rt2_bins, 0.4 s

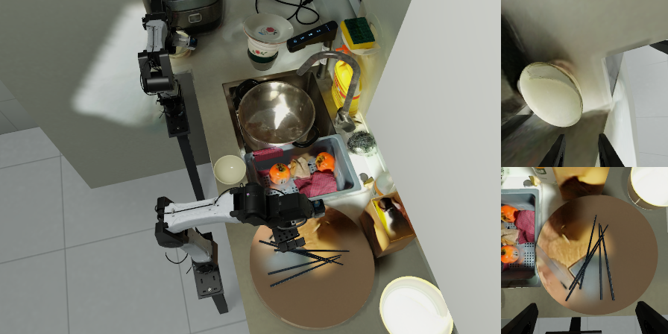R 273 -354 311, 47 -1 -88, -1 -100 1, 95. L 40 528 127, 13 35 -93, -32 -87 -37, 33. Camera 80 -708 1440, 9 44 -89, 97 -23 -1

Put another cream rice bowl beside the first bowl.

0 128 128 128 128 128 128 0 127 146 98 131 128 129 163
